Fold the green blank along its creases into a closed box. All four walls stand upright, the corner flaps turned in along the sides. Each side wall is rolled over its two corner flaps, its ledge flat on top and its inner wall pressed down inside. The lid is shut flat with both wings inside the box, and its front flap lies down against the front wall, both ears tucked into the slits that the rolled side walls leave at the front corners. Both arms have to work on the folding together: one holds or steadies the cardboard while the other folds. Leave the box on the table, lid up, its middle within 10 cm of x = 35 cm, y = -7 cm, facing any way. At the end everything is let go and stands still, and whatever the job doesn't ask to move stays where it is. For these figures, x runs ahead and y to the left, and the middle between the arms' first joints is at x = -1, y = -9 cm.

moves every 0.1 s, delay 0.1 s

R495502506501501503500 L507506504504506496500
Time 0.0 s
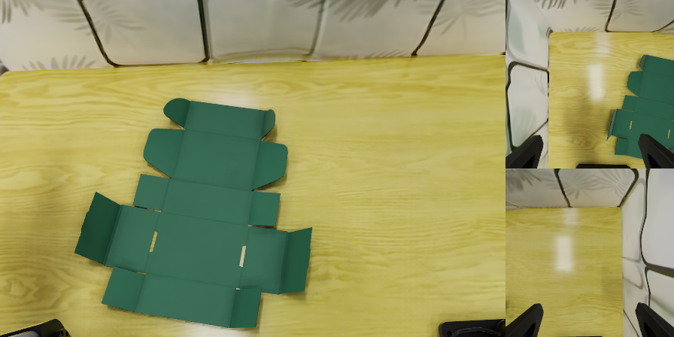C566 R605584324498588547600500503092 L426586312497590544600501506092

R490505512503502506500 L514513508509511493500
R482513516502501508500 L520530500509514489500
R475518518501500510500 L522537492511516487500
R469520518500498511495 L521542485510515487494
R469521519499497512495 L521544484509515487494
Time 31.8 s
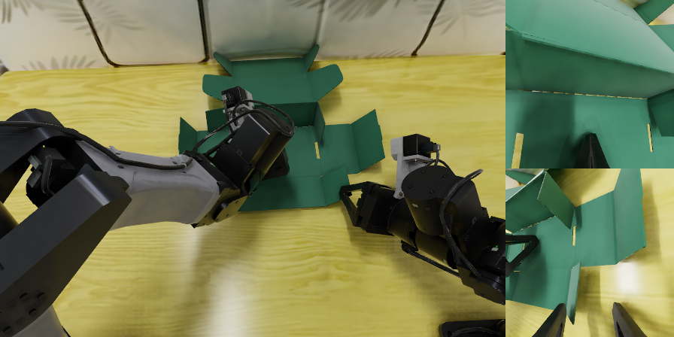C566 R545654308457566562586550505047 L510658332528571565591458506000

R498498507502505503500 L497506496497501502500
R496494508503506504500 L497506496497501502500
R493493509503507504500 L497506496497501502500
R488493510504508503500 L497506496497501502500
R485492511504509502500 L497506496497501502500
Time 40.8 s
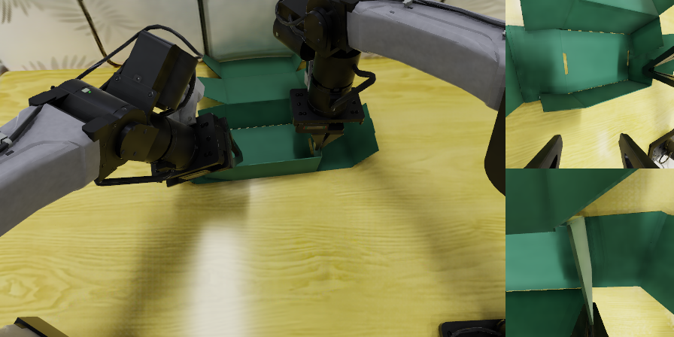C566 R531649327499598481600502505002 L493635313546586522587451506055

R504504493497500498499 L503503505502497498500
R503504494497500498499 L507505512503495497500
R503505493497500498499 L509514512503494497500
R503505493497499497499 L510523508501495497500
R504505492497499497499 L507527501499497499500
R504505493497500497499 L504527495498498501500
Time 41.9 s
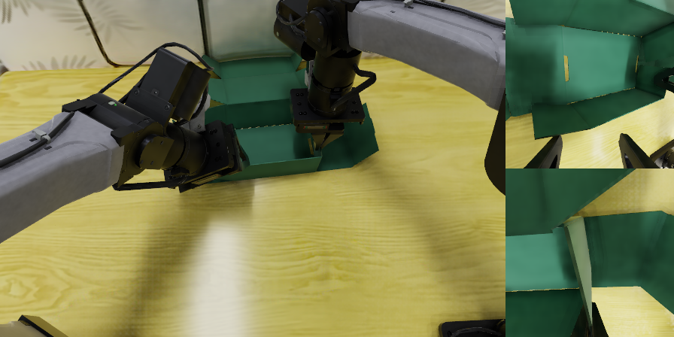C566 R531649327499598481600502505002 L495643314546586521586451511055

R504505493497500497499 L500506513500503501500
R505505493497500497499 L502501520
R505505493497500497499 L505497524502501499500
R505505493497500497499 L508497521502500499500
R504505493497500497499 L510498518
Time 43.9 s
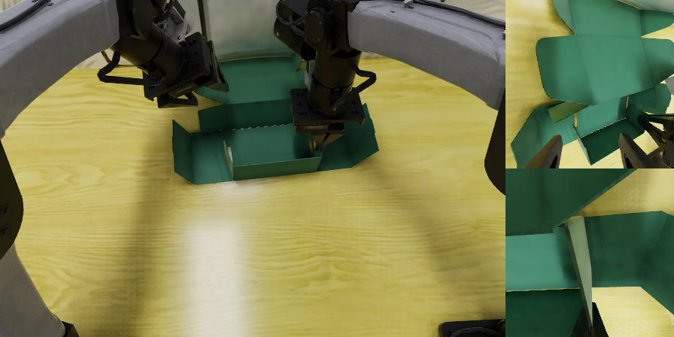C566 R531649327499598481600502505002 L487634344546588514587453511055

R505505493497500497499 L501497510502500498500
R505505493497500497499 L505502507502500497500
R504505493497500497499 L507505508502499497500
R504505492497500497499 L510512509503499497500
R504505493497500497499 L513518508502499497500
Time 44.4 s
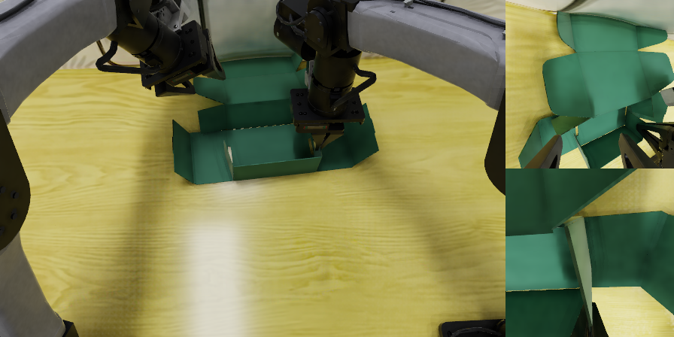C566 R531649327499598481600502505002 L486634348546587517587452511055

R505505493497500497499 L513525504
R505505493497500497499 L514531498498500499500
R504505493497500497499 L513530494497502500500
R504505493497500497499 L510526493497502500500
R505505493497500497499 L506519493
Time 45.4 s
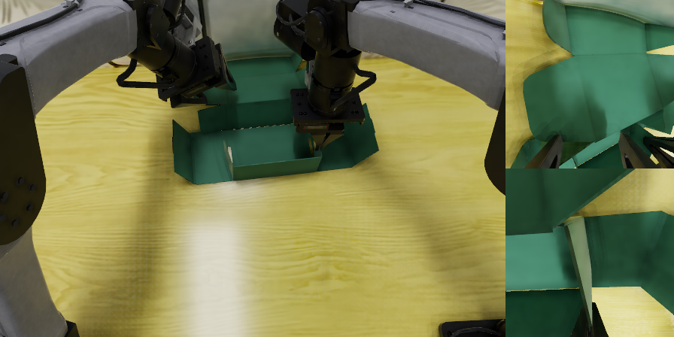C566 R531649327499598481600502505002 L490643348547587516586451512055

R504505493497500497499 L509500480
R504505493497500497499 L511491481503498499500
R504505493497500497499 L515491479
R505505493497500497499 L516491482503499499500
R505505494497500497499 L514491485503500499500
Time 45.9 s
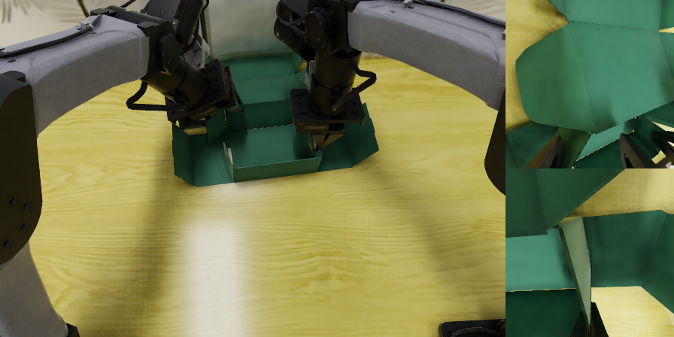C566 R531649327499598481600502505002 L494646340546588514587452514055

R504505494498500497499 L512491487502501499500
R504505493497500497499 L507492490
R504505493497500497499 L503493492502502499500
R505505494498500497499 L501493493
R504505494498500497499 L501493493
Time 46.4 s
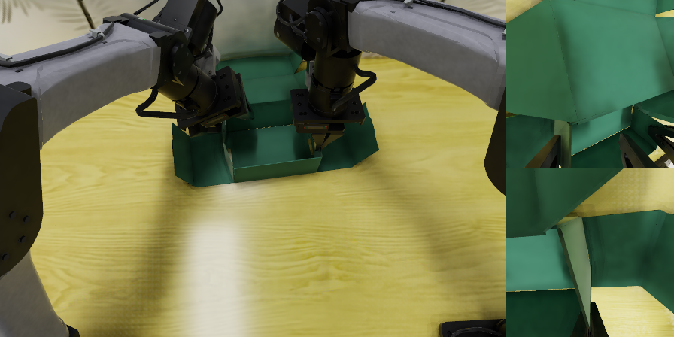C566 R531649327499598481600502505002 L497646337546588513587452513055

R504505494497500497499 L501493494
R505505494497500497499 L501493494
R505505494498500497499 L501492494
R504505493498500497499 L501492494
R504505493497500497499 L501493495
R504505494497500497499 L502495497
R505505494498500497499 L501498499
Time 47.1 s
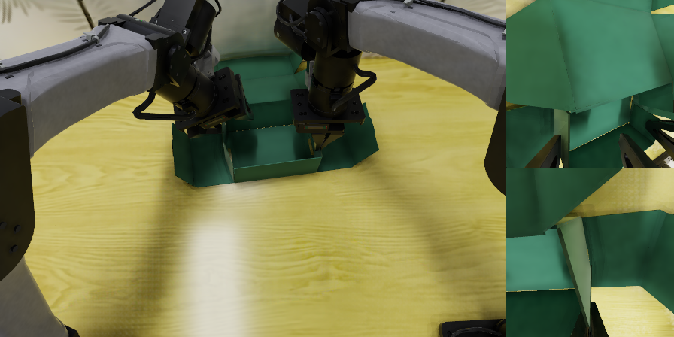C566 R531649327499598481600502505002 L497644336547587514587452512055

R504505494498500497499
R504505494497500497499
R505505494497500497499
R505505494498500497499
R504501494496500496499
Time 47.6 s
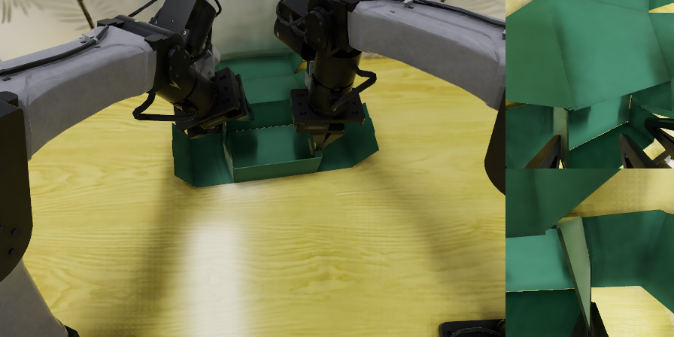C566 R531649327499598481600502505002 L497644336547587514587452512055

R504499494495499495499
R502499497496500496499
R500500500499500498499
hold
hold
R498500504502499500514
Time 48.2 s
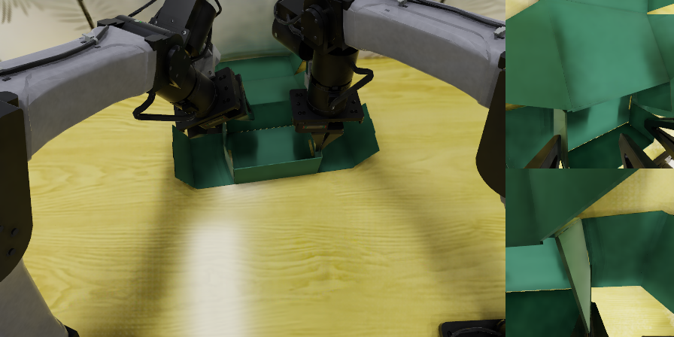C566 R531649327501598478600500505002 L497644336547587514587452511055

R497501507503499501511
R494494511509497504520 L496503495498500502500
R490483516515495508511 L492506490496500505500
R487467518522494512506 L485509482490501511500
R487452518526493515500 L478511475484502518500
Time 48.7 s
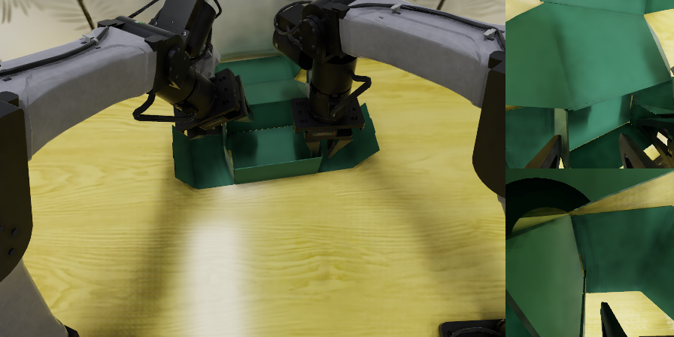C566 R533653325503597476600499507024 L497645335546588513587452511055

R483446517526493518500 L475509475479503524500
R475444518525493521500 L475506479476504527500
R475453522522494526500 L476511485476503529494
R477461524519494529500 L473516485476503531494
R487463527518496535500 L475517491482503532492
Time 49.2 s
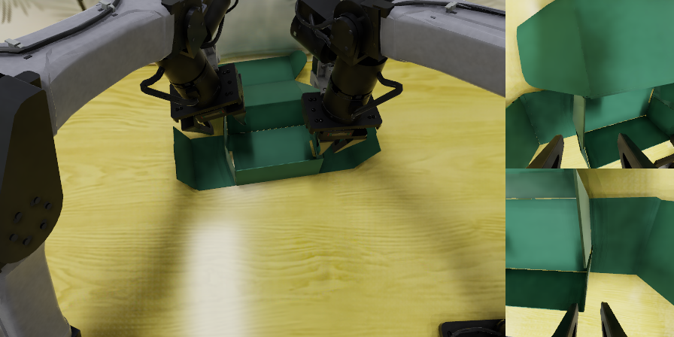C566 R533644322491599486598511514024 L493643334528596498595473513051

R496459534519497540500 L478515498488504532495
R505455536520499541500 L486514500492504526492
R507452537522499541500 L491513501493503521495
R506453535522498540500 L495513499494501513487
R508455533523498539500 L497513498495500507489
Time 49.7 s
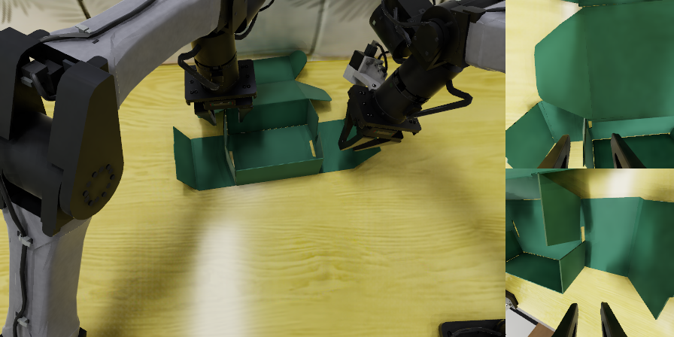C566 R543642324458590488590543510024 L494645338505600493600495508038

R511461534523498538495 L495512494494499505488
R513467534523498537495 L494512494494498506494
R516475537523499535493 L494512494494498506500
R518483538522500533500 L493512494494498506500
R516498540520502527493 L494512494494499506487
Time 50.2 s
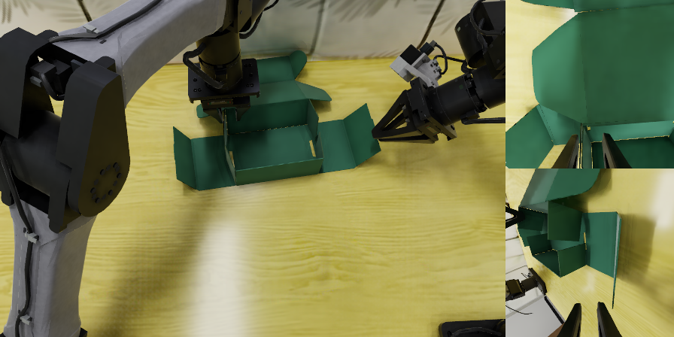C566 R554641328427568496568573506016 L494645338505600493600496508024

R515510540518504522495 L494512494494499506487
R503518535516504514495 L494511499497498505482
R494522532515504508500 L496507505501497504488
R488519524513502504492 L499503511508497502500
R487514519511502503494 L501503517513496502500
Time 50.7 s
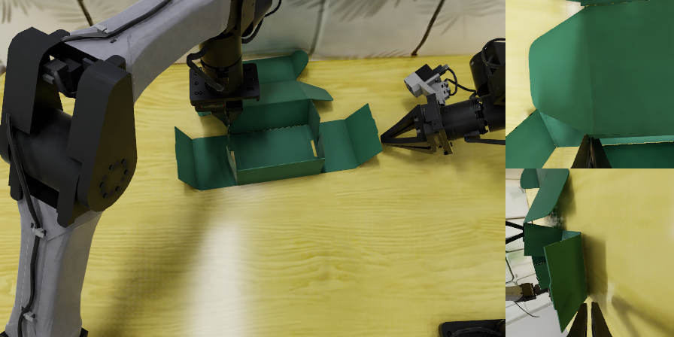C566 R560655332416554502554584500003 L494648338502600490600499508002

R488502515510500503500 L501504517518496502500
R491493513509499502500 L501504517523497502498
R495493514509499500500 L501506514523497502498
R495494514509499499500 L500506511522497502498
R495493514509499499500 L498508507517498502498
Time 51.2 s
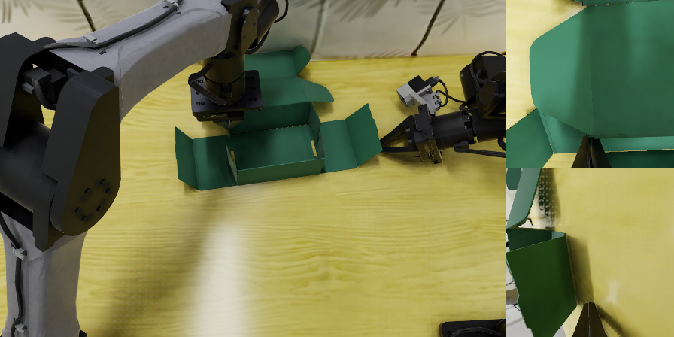C566 R558659331415552502552585498000 L494648337500600504600500509002

R495493514509499499500 L497509502512499502498
R495494514509499499500 L496510498506499502498
R495493514509499499500 L495510495501500502498
R497494514509499499500 L495510495
R499494514508500500500 L494510496
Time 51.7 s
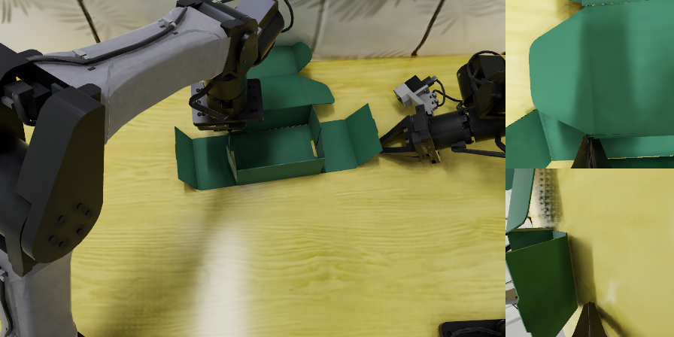C566 R557659331415552501552585500000 L494648336499599513600500508002

R501494513507501500500 L495510496
R501494512506501500500 L495510496
R501494509504501500500 L495510496
R501494506 L495510496
R501495505 L495510496
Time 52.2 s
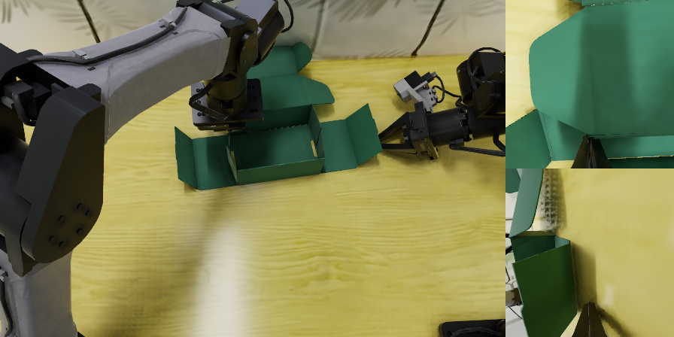C566 R557659333415552504552585503000 L494648336499599513600500508002

R500495504 L495510496
R500495503 L495510496
R500496501 L495510496
R500496500 L495510496
R500497500 L495510496
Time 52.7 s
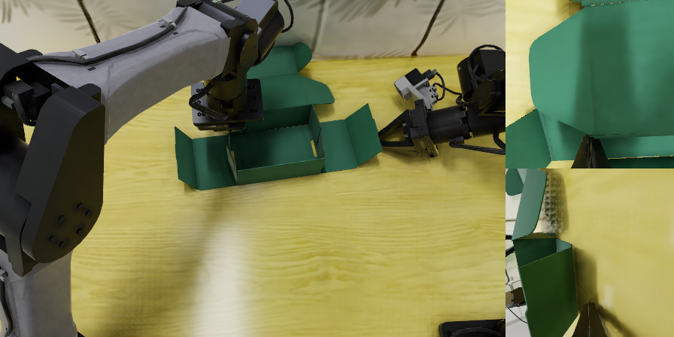C566 R557658334415552505552585504000 L494648336499599513600500508002

R500498500 L495510497
L495510496
L495510496
L495510497
R498499502 L495510496
R495498504500501500500 L495510496
R490497504 L495510496
R485497503 L495510496
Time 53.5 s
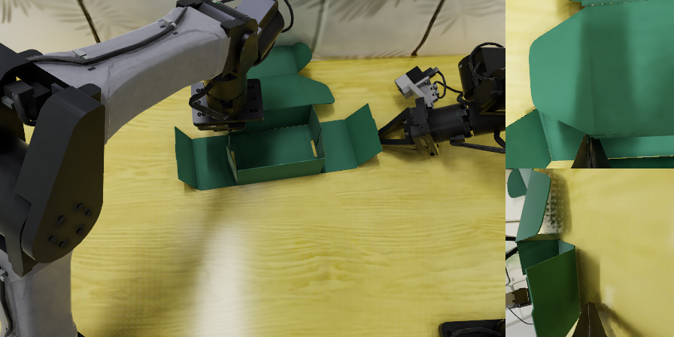C566 R556657335415552506552585504000 L494648336499599513600500508002

R485498500500499499500 L495510496
R488501498499499498500 L495510496
R494500498498501496500 L495510496
R496498500499503494500 L495510496
R495491504502505493500 L495510496
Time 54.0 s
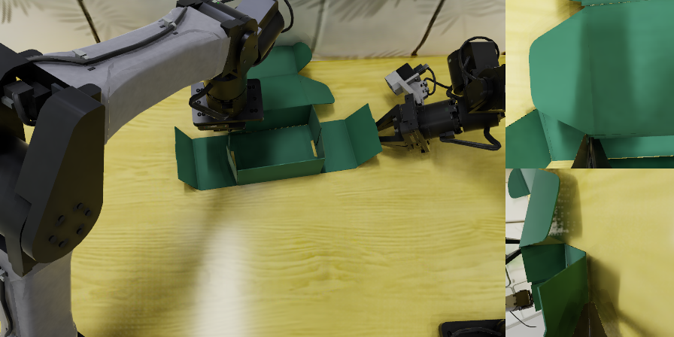C566 R552656336416553505554584503000 L494648336499599513600500508002

R493486506504507492500 L495510496
R489486503505508493514 L495510496
R486488500505508494508 L495510496
R485494495504506495517 L495510496
R486498492503503496510 L495510496
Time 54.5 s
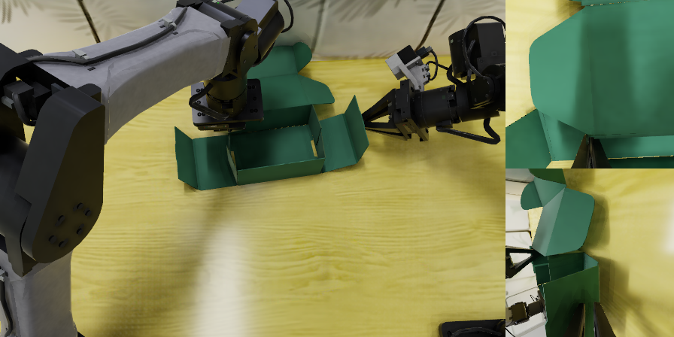C566 R548648338420559515560580506012 L494648336499599513600500508002

R491502490501500498525 L495510497
R496506489499498499518 L495510496
R499507491499498499517 L495510496
R499508491499498499509 L495510496
R499508491499498499505 L495510497
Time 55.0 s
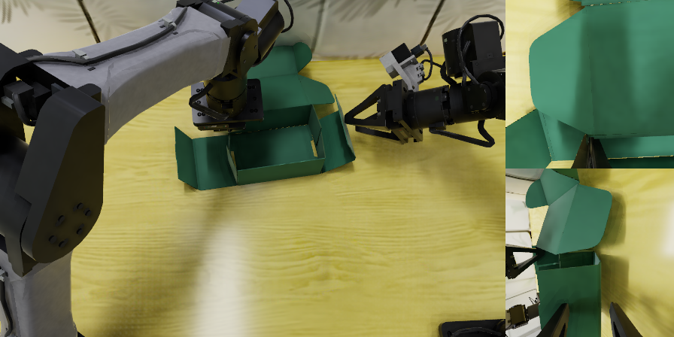C566 R545646336421559516561579507044 L494648336499599513600500508002

R499508491 L495510496
R499508491 L495510497
R499508492 L495510497
R499506493 L495510496
R499504496 L495510497
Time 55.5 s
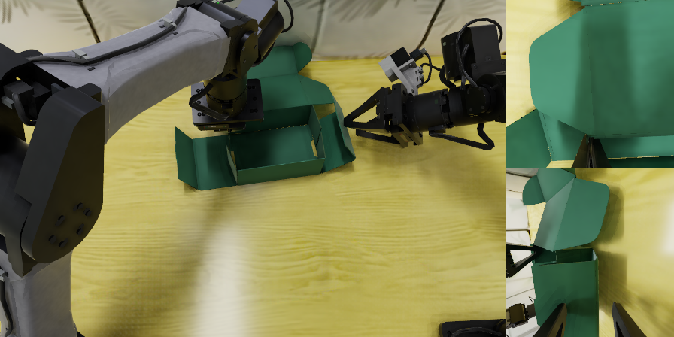C566 R545647335421560515561579507046 L494648335499599513600500508002

R500503498 L495510497
L495510496
L495510497
L495510496
L495510496
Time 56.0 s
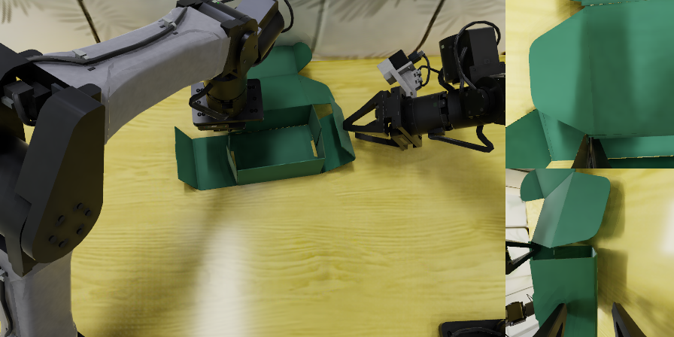C566 R545647334421560514561579508046 L494648335499599513600500508002

L495510496
R501501498497502498500 L495510496
R502501495495503496500 L495510496
R501495494495503495500 L495510496
R500489494495503495500 L495510496
R498484497498502497509 L495510496
R496481501500502499509 L495510496
R496482508502502500521 L495510496
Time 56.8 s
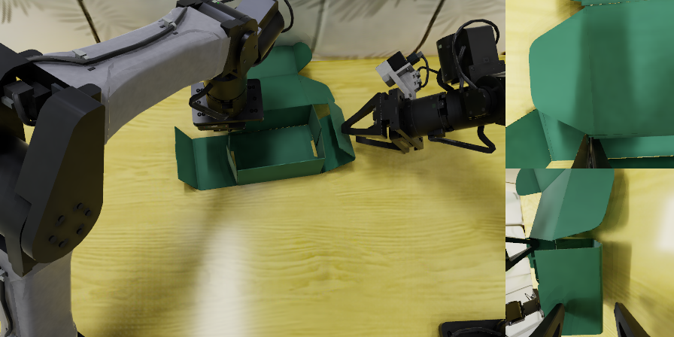C566 R544646331424563513564576507052 L494648335499599513600500508002

R497483513503503501517 L495510496
R495488516504504501517 L495510496
R493491517504505501509 L495510496
R488495516504505501505 L495510497
R485500514504504501500 L495510496
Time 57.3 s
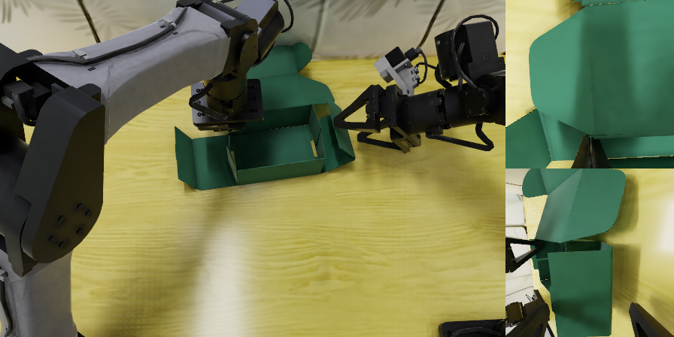C566 R542644332424563515564576508080 L494648335499599513600500508002

R487505509501503501500 L495510496
R490511505499503500500 L495510497
R493513503496504499500 L495510496
R493512501494504498500 L495510496
R488508503496505498500 L495510497
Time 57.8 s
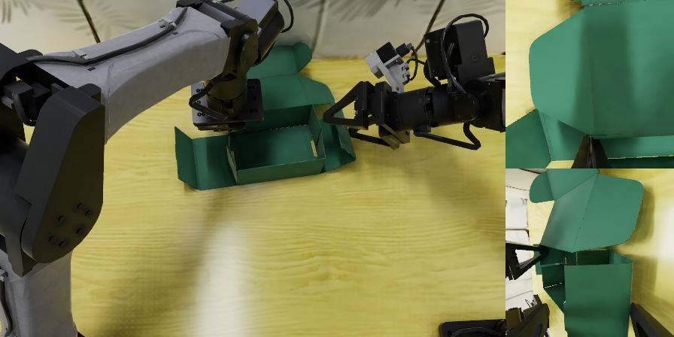C566 R538643334424562518564576510080 L494648335499599513600500508002

R485504507498506498500 L495510496
R488499515503512496500 L495510496
R490496520508516493500 L495510496
R489496516511516491500 L495510496
R489494512513515490500 L495510496
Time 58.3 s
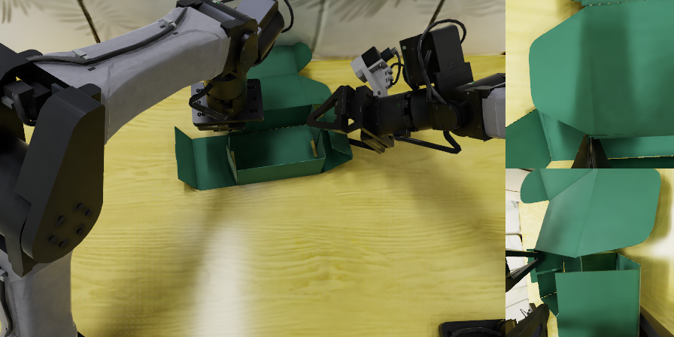C566 R532645333429567522569572506080 L494648335499599513600500508002

R489493507511511492500 L495510496
R489494504509507495500 L495510496
R496498502505504496484 L495510496
R502501501503502496484 L495510496
R505500505504503494484 L495510496
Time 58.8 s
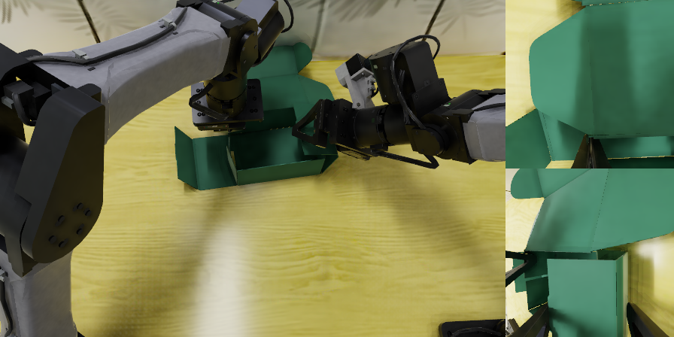C566 R528647331438572530577563509069 L494648336499599513600500508002

R503498506505502492491 L496510496
R497493505504501496495 L496510496
R491487505504500502500 L496510496
R492486508503500503490 L496510496
R493485509503501504490 L496510496
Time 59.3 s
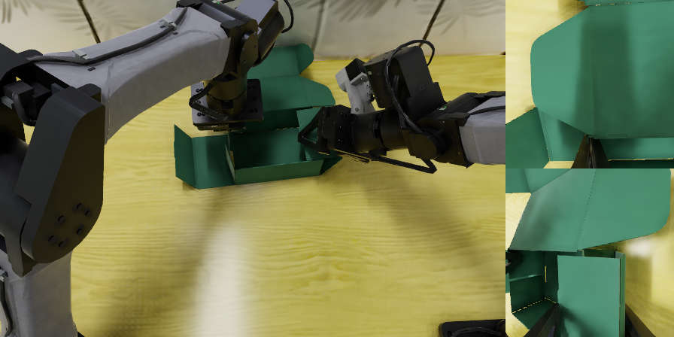C566 R529649330443576531581557509056 L494648336498599513600501508002

R493485508503501504492 L496510496
R492485508503500504493 L496510496
R492485508503500504494 L496509496
R492485508504500504504 L496509496
R492486508503499504500 L496509496
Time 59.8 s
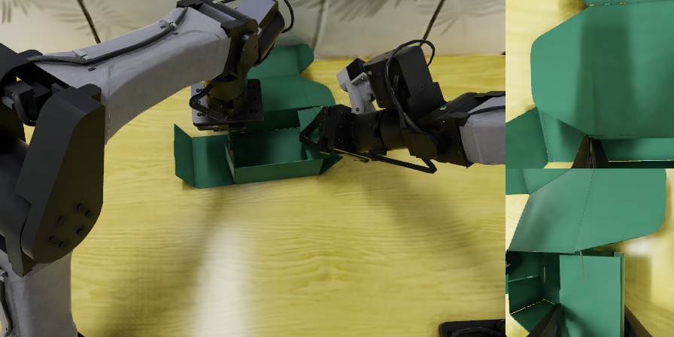C566 R529649330444576532582557508053 L494648336498599513600501508002

R492486507504499504500 L496509496
R492486507504499504500 L496509496
R492486507504499504500 L496509497
R492487507504499504500 L496509496
R492487507504499504500 L496509497
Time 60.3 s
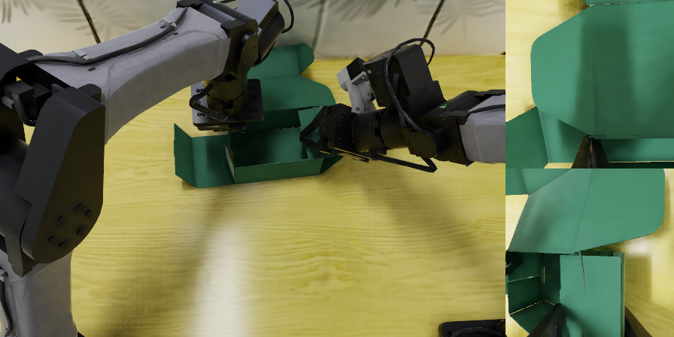C566 R530649330444577532582557507053 L494648336498599513600501508002

R492488507504499504500 L496509496
R492488507504499504500 L496509496
R492489507506499505500 L496509497
R492489508508498507500 L496509497
R495494505507498506500 L496509496
R498499502506499505500 L496509496
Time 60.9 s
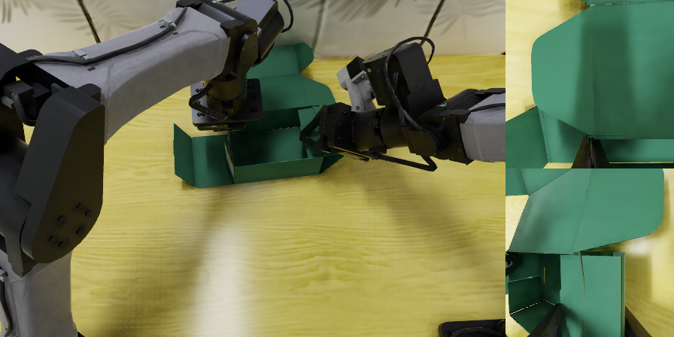C566 R529649330444577532582557507052 L494648336498599513600501509002

R500502500504499504500 L497509496
R501503498503499503500 L497510496
R501503497502499503500 L498509495
R501503497502499503500 L498509495
R501503497502499503514 L498509495
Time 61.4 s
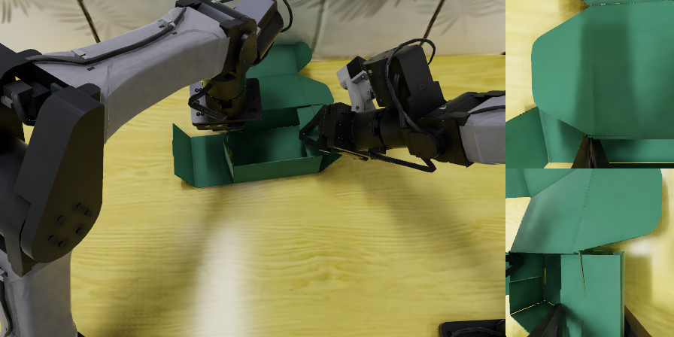C566 R529649331443576533581557508052 L493648336498599513600501509002

R501503497502499502505 L498509495
R505508495 L498509495
R516526488493502493495 L498509496
R517531486491502492500 L499509496
R516531486491502492500 L499509495
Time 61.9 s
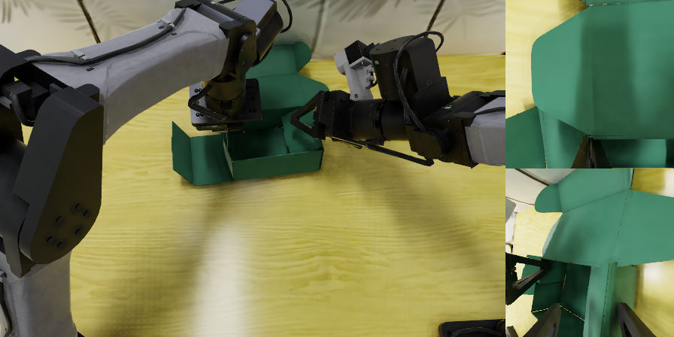C566 R525642334436566538575564516057 L493648336498599514600501509002

R516530486491502492500 L498509495
R515528488492502493518 L498509495
R513523491493502493518 L498509495
R511518494494502494509 L498509495
R508514496496502495500 L498509495
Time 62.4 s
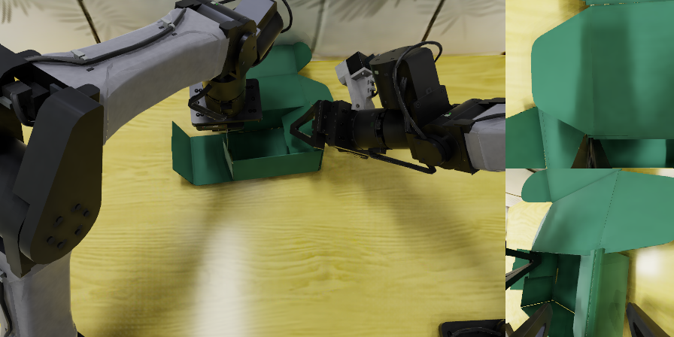C566 R527645331437569535577562514074 L493648336498599514600501509002

R507511498497502496500 L498509495
R505508499498501497500 L498509495
R504504500499501498510 L498509495
R502502501500501499510 L498509495
R501500502501501500505 L498509495
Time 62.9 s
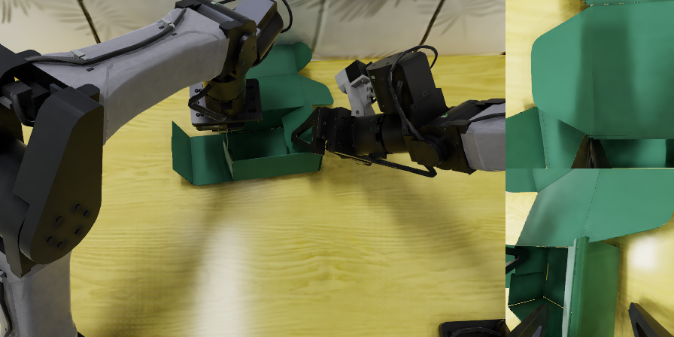C566 R528649329440573532579560511081 L493648336498599514600501509002

R500499502 L498509495
L498509495
R499498502 L498509495
R499498502 L498509495
R499498501 L498509495
R499498501 L498509495
R499498502 L498509495
R499497502 L498509495
R499497502 L498509495
R499498502 L498509495
R499498502 L498509495
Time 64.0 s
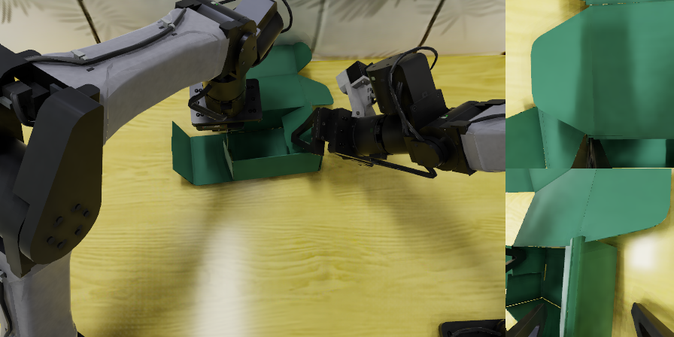C566 R529649329440573533579560511084 L493648336498599514600501509002

L498509495
L498509495
L498509495
R501500499497503497500 L498509495
R503501497495506495500 L498509495
R498496498495505495500 L498509495
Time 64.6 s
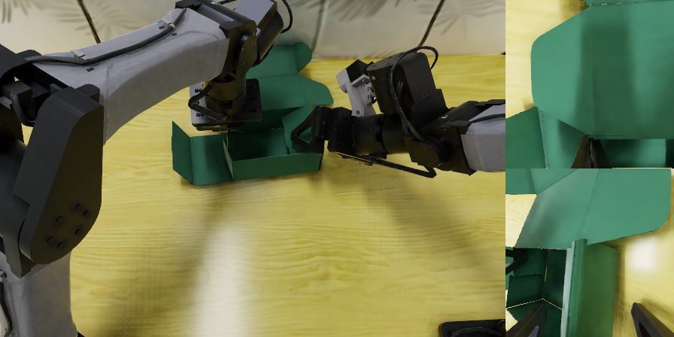C566 R529649330441573534580559510084 L493648336498599514600501509002

R493489500497504497500 L498509495
R489485501500500498486 L498509495
R490487500502497499486 L498509495
R498494500502497496477 L498509495
R503498500501498494484 L498509495
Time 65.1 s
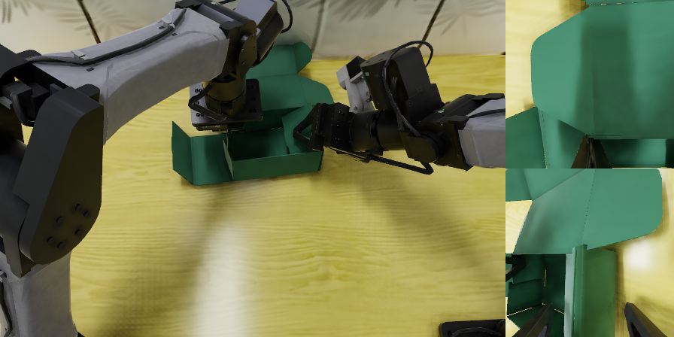C566 R528648331445575535582557507066 L493648336498599514600501509002

R502499501502499494492 L498509495
R500499502502499495500 L498509495
R498501502502499494475 L498509495
R497504501502499493475 L498509495
R495506499501498493487 L498509495
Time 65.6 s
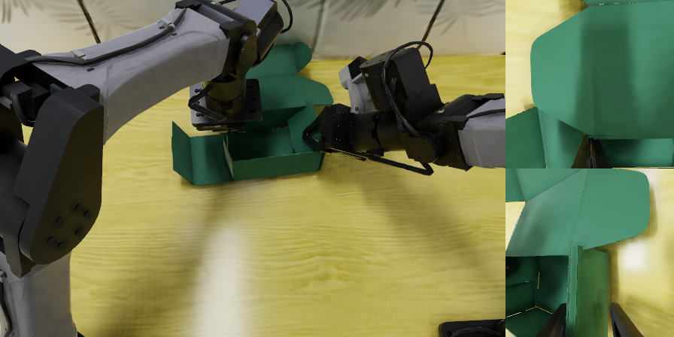C566 R530649331448577537584553507037 L493648336498599514600501509002

R494505498500497495500 L498509495
R493502498499497497500 L498509495
R493499498499497498500 L498509495
R493498498499497498500 L498509495
R493498498499497499500 L498509495
